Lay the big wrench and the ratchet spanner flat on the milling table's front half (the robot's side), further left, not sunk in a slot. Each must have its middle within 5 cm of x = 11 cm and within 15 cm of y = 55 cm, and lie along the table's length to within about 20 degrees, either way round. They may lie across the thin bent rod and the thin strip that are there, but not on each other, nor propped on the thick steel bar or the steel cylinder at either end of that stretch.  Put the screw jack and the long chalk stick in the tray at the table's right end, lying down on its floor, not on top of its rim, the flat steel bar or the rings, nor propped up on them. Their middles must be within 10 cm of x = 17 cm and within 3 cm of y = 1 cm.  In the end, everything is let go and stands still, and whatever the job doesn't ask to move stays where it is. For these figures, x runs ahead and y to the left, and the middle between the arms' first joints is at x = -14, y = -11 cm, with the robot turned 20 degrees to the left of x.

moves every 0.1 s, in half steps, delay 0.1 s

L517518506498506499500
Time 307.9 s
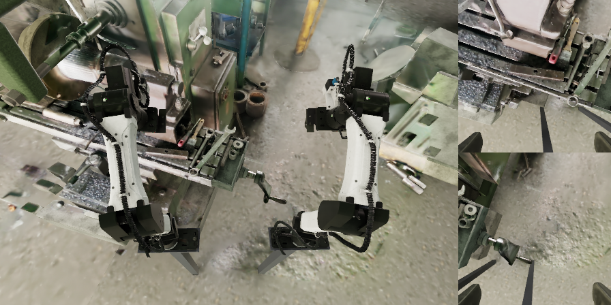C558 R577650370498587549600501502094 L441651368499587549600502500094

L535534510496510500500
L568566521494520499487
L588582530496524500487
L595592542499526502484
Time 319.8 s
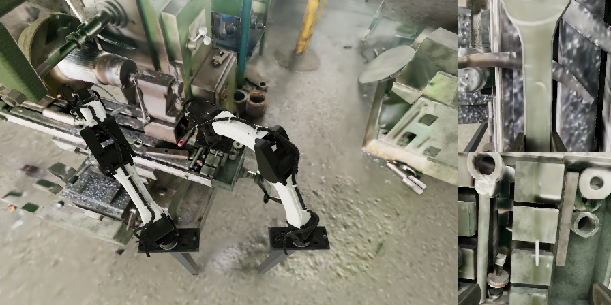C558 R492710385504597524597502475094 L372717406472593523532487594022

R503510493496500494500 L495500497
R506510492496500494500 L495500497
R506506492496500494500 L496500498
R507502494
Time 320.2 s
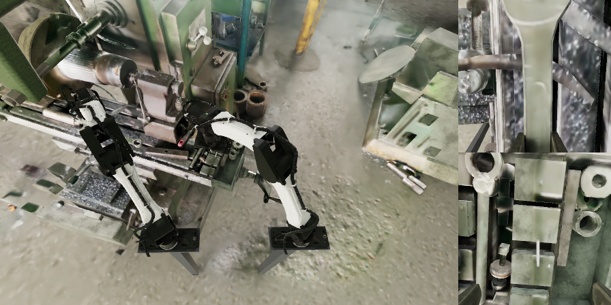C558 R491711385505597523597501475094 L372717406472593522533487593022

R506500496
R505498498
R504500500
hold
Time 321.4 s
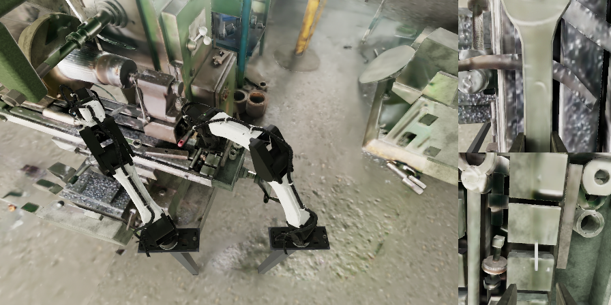C558 R491714385508598521597497475030 L372717406473594522533488593022

R504556511 L502548501481500507490
R505570509 L502550492476498509490
R503558512 L502532492478498509490
R502542514 L499516493481498511490
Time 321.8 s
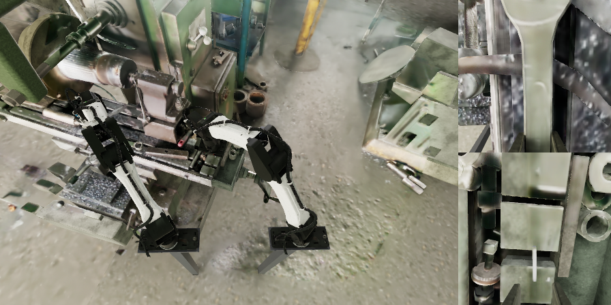C558 R492720384509598520597496475027 L371724407472595517534493594022

R499524515505500504500 L500512487485498508490
R500516513505500504500 L500510482486496507490
R504514511 L500510480489496506490
R506514510 L500510480489496504490
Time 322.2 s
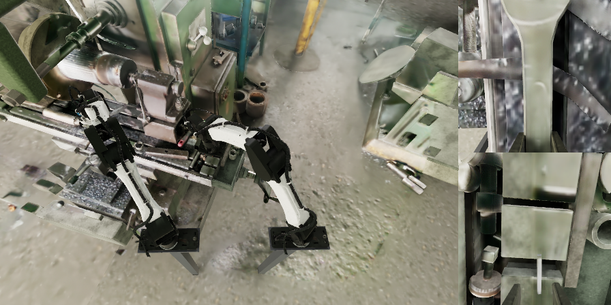C558 R491723385508597521597498475027 L371725408470594515534496594022

R507514508 L501510483489498504490
R507514508 L501510483489498504490
R506512507 L501510483489498504490
R501504507 L502510486492498503490
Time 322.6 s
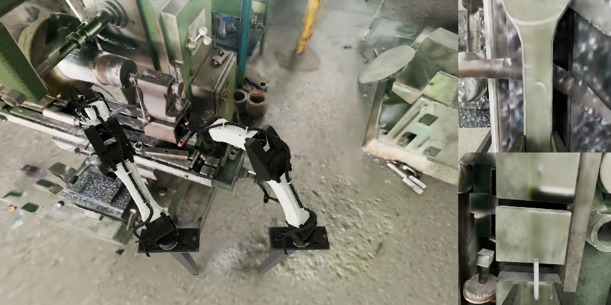C558 R492724385508597521597498474027 L371725407469594513534498594022

R500502504 L502508490
R500504504 L503508493
R500504504502500501474 L503508493496498500533
R501504503502500501474 L503508493496498498533
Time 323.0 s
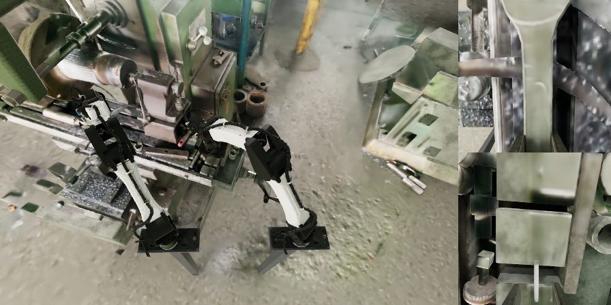C558 R491724386507597522597499475019 L371725407468594511534500594024

R505502498498500499489 L503508495496500498527
R509502495 L506510496
R510504494 L506510496
R509502495 L506510496
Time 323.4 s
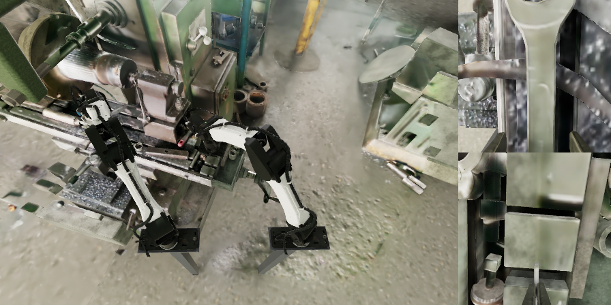C558 R491724387505597523597501475003 L370724406466594510533502594053

R509502495 L508510497
R509502495 L506510496
R509502495 L506510496
R507500494 L505506498
R509498495 L507504499
R509488495 L506492501
R507478494 L504480500
R507458494 L504460502507500494500
R503440493 L500438504513500495500
R497422492 L524420491518500495500
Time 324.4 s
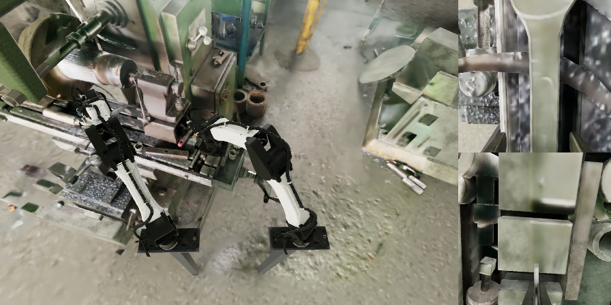C558 R493724387507597522597499474003 L372725405469595508534503594053

R490406498 L543402474521500497500
R487416500505498504498 L548396469522500499500
R487430499505498504498 L532398488524500505500
R488442497505498504498 L514418507523498507500
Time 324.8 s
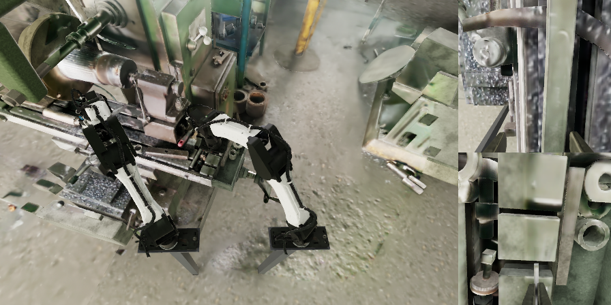C558 R493719387509598520596496474003 L379719398474596509534501594053

R485444499506498505498 L509442509522498506500
R483444503507498508498 L512454508518500504500
R482444505507498508498 L511450510518500504500
R483448503507500508498 L508440517521500508500
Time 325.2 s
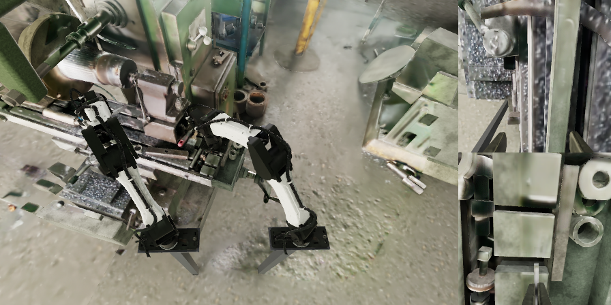C558 R494718386510598519596495474003 L381716395475596510533499594053

R487460500506500505498 L508436517523500508500
R495478497 L508438515521502508500
R497496496 L504442520519502507500
R498506495 L499448522519502507500
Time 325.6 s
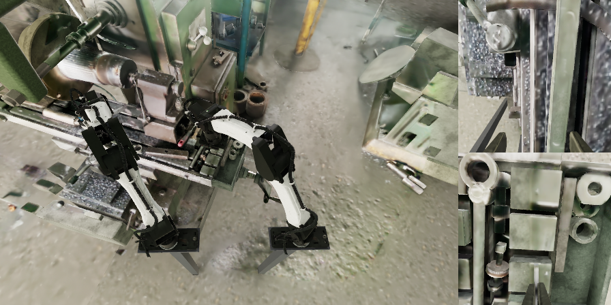C558 R492711387507597522596499474003 L383714394474596511532498595053

R497508496 L499452522519502507500
R498508499 L499452522519502507500
R500508500 L499452522516502508500
R500508500 L496450522518500509500
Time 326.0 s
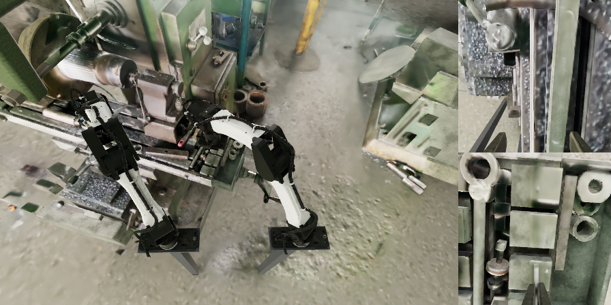C558 R492711387507597522597499474003 L383714394474596512533497594053

R500508500 L497454521516500508500
R500506500 L497470516511500505500
R500506500 L498490508
R500506500 L501506503
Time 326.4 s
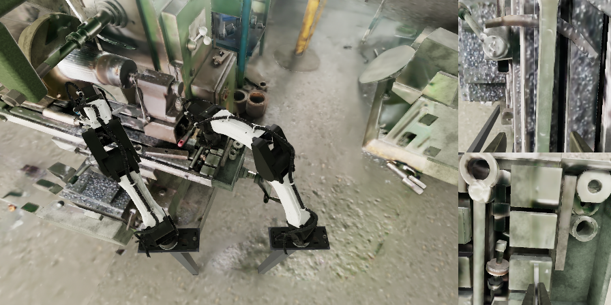C558 R492711387507597522596499473003 L383707396471594519533491594053

R500506500 L500508500
R500506500 L500508500
R500506500 L500508500
R500506500 L500508500
R500506500 L500508500
R500506500 L500508500
R500506500 L500508500
R500506500 L498508499
R500506500 L498508499
R509504495 L500508500
R517504492 L500508500
R540500481 L498506499
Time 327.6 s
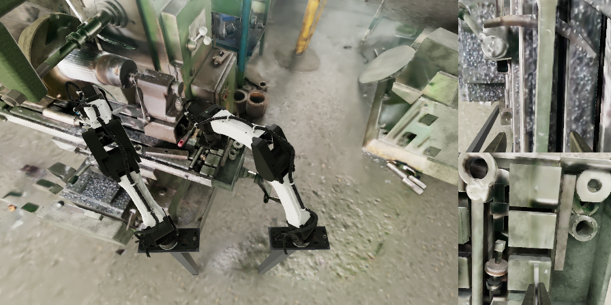C558 R493713386508597521596498473003 L383707397471594519533491594053

R557482478503502504498 L498504499
R572468474507502508498
R575460482512502512498
R556496493512502512498
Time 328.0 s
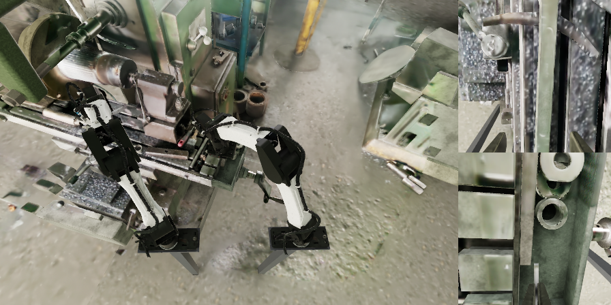C558 R503716378513598517596492473003 L383708396471594519533491594053

R534536503510500511498
R508572511508498511498
R494586517510498511498
R486574524510498511498
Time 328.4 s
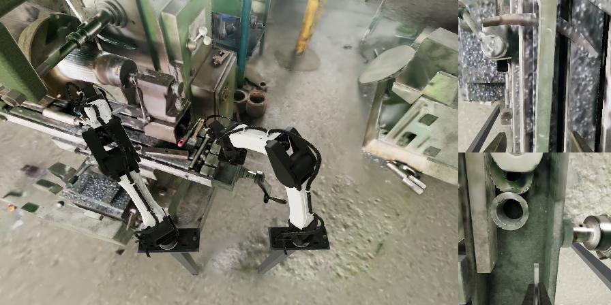C558 R512723375512598518595494471003 L383708397471594519533491594053

R484570524507498508498
R487550523506498507498
R491532518506498507498
R493516514504498506498
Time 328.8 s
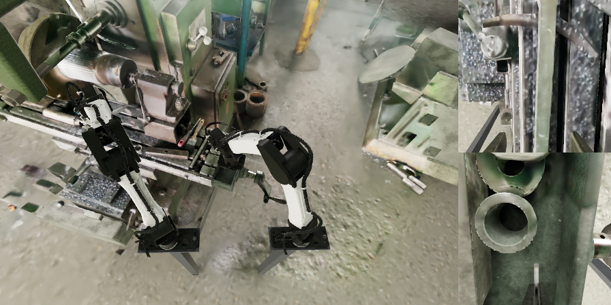C558 R510733376510597520596496471003 L383708397471594519533491594053

R498510510
R498508508
R501508507
R502508505 L521500483498504499500
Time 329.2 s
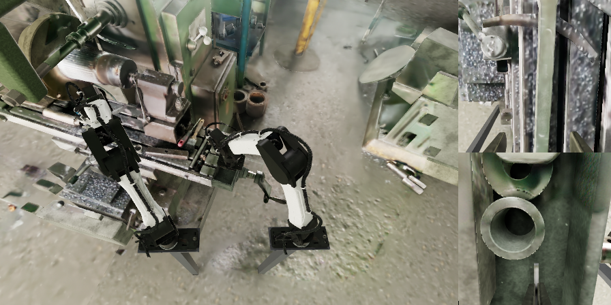C558 R510734377508597522596498471003 L383708397471594519533491594053

R503508504 L541500469497506501500
R503508504 L584502440495516502500
R502506501 L615486424497524505500
R500504500499498502514 L632464432504536511494
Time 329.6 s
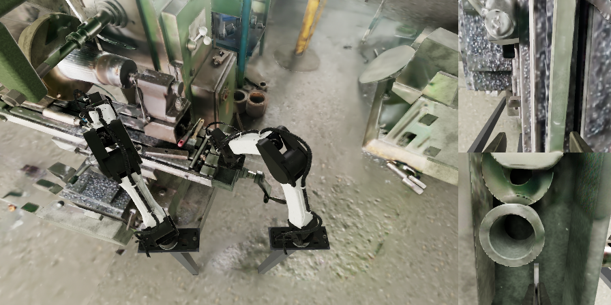C558 R510734378508597522596498471003 L391713389476596513536496593053

R499502497499500502512 L628456443508544515494
R497500496499500502510 L630466455508552515490
R496496498 L632480454506558511493
R496484498 L633488457506564511489
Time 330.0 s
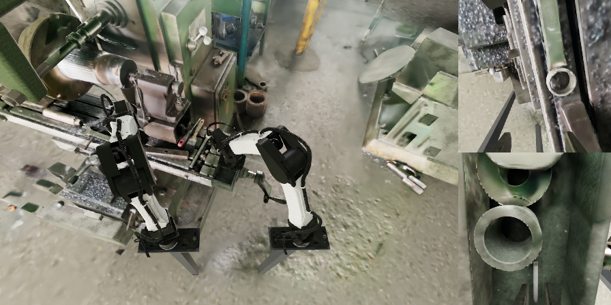C558 R510735378508597522596498472014 L415709379478596518556497583044

R496470498 L635488457506566510492
R496452500 L635490462506566510490
R495432502 L635492466507566508493
R497388501501498503500 L625498479506566507492
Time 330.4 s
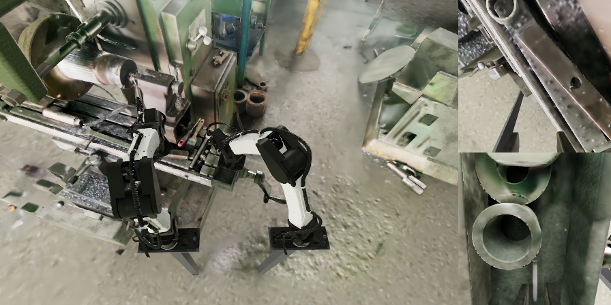C558 R511735377509597521596498472014 L439708372483595525581499558030

R497346501503496504500 L614502492505564504495
R514348489500480504500 L601506516505564504495
R534372474496466503500 L595512533505564503500
R554418455492454498506 L586516562506566501500
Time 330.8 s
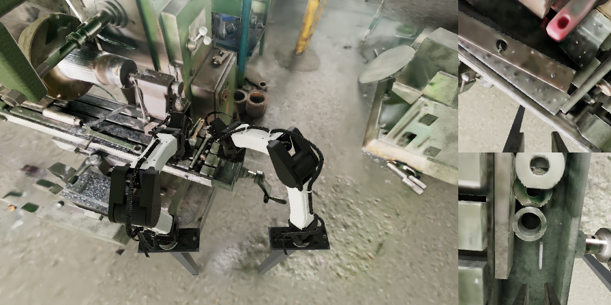C558 R510719379505597524597501476014 L457709372490595529596501528023

R560450447489448495506 L583514587507568499500
R559466441487444494506 L578506616511570496500
R552464447488442497500 L577502627513574495500
R547458451491442500505 L570504619511570494500
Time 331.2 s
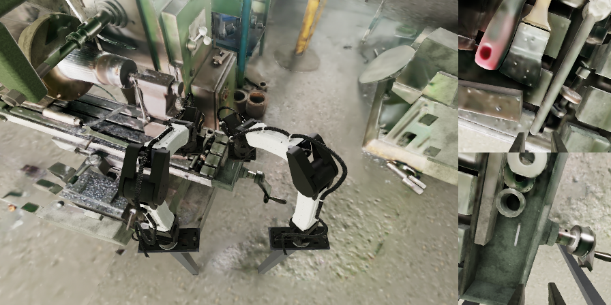C558 R518712373501598520600499498021 L468713384498596528600503497022

R546456453493442501500 L564506603510568494500
R531466462494456499500 L552502573509554495500
R515474472496470500500 L541498550509542495500
R506482478496484500500 L527496526506528496500
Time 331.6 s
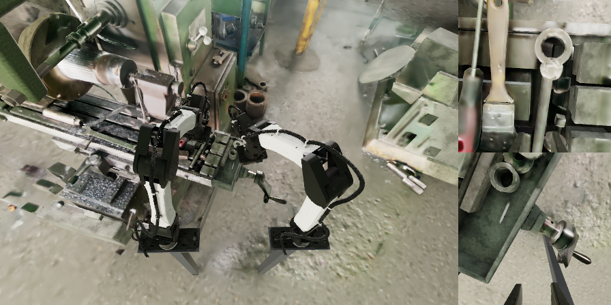C558 R525709369498598517598499521024 L476716399508595529595501470022

R504484482497490501500 L520494514506518496500
R504484482 L516496508504512495500
R503484484 L514496504504510495500
R504484486 L514496504504508495500
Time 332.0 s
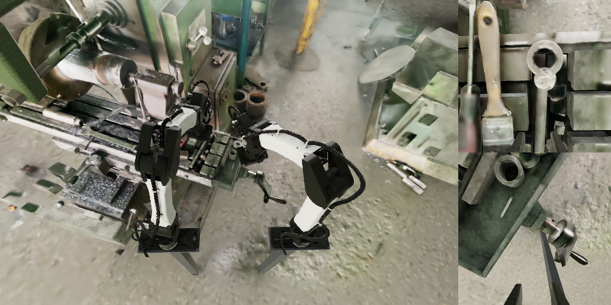C558 R525708368497599516596498527024 L477715401510595529593502464022

R502488492 L514496504504508495500
R500494496 L511496505504506497500
L509498504
L505498503
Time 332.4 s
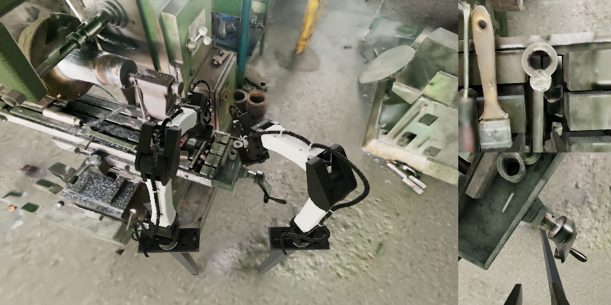C558 R526706367496599516596499527024 L478715401512595530592501461022

L503498504
hold
hold
hold
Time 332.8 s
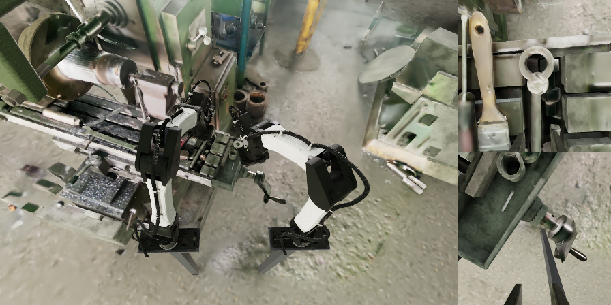C558 R526707366496599516596499527024 L479715402512594530592501460022

L500530504
L503558508
L504576506
L501586494
L498564490
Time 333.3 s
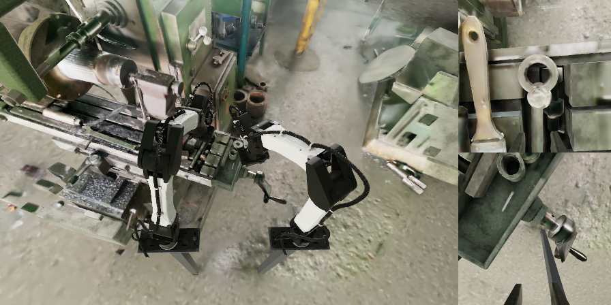C558 R526707366496599516596499527024 L480721404513594532592501460022

L498540495
L497522496
L497518492
L495520487
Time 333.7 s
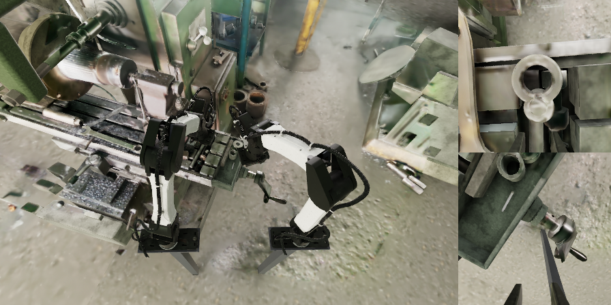C558 R526707366496599516596499527024 L480725405513594533592501460022

L494522484493498501500
L495522482493498501500
L495522482493498501500
L494520484493498501500
L496514489
